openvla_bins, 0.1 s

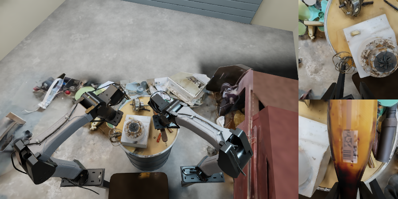R 63 125 860, -10 33 94, 98 -15 16, 31. L -159 91 801, 12 31 94, 90 36 -23, 37. Camera 925, -2 -52 -86

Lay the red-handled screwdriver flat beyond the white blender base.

140 124 126 129 128 129 0 139 131 126 129 127 128 100
